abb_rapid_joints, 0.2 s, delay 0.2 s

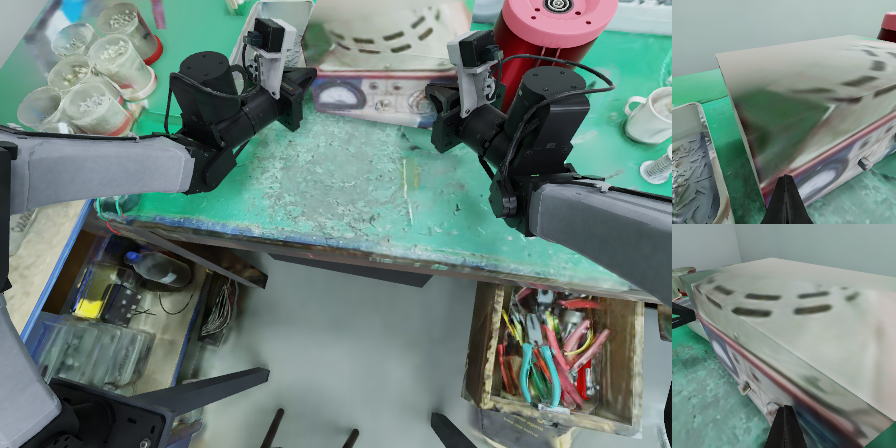R joints 14 131 78 37 -27 -7, 568 -84 111, 72 66 -23, 67 -74 -1, 0. L joints -15 129 74 43 14 3, 577 114 114, 85 -48 -21, -49 -87 -2, 0. Camera 193 -56 517, 32 17 -93, 21 -97 -10
T_ROB_R: MoveAbsJ [14.5,130.7,78.4,37.4,-27.5,-7.4], vmax, fine, tool0;
T_ROB_R: g_MoveTo 0.0;
T_ROB_L: MoveAbsJ [-14.9,129.2,74.1,43.3,13.6,3.5], vmax, fine, tool0;
T_ROB_L: g_MoveTo 0.0;

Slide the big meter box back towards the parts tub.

T_ROB_R: MoveAbsJ [12.4,131.0,79.6,36.5,-24.1,-7.7], vmax, fine, tool0;
T_ROB_L: MoveAbsJ [-14.8,129.2,73.9,42.9,13.4,3.5], vmax, fine, tool0;
